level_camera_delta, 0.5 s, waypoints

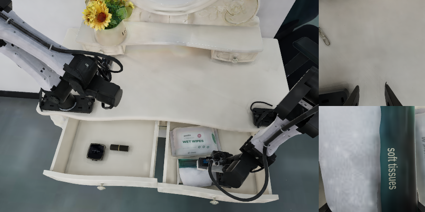R 184 857 178, -48 88 -1, 3 3 100, 80. L -206 699 444, 8 87 48, 97 5 -26, 36. Camera 908, -1 88 48, 100 1 0

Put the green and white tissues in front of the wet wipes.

R503503509505500500512 L454506572518453497499
